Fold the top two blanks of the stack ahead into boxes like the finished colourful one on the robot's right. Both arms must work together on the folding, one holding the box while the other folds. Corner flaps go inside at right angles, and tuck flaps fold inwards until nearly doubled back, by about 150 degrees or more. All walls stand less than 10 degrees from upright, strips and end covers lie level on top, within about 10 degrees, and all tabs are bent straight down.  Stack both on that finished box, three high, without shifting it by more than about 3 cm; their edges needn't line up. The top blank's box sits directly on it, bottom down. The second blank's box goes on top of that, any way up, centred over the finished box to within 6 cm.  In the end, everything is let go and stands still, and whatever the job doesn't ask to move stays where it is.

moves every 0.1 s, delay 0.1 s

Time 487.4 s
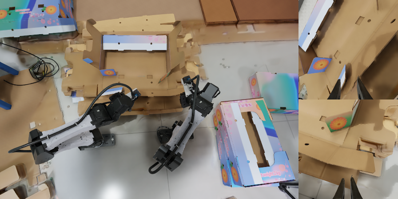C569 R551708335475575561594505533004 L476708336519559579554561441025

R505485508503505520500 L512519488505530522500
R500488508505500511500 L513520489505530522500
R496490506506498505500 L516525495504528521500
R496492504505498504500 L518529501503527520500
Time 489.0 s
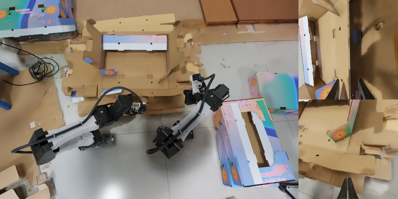C569 R553704338463567564593525528000 L484718335534562571498576435028

hold
L503509509500500499500
L507519519499500498500
R501512491 L509531523497501500500
R501525482501501499500 L510538522495503502500
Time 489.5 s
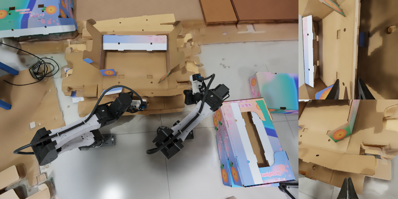C569 R553704337463567565593525527000 L485719340535558573504577437028

R500537477 L507527512496504503500
R498542478502498498500 L504516502497504503500
R498540496503496497500 L503506498498504502500
R497538512503495498500 L502503499
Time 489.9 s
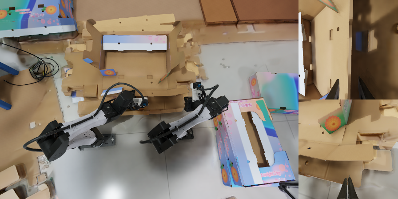C569 R556715332467568566594524523000 L487727344536561571502575434028

R496535524501497501500 L501503499499501501471
R493535526497501506500 L501503500499501501471
R493515527494504509500 L500503500499500501491
R494497527492506511500
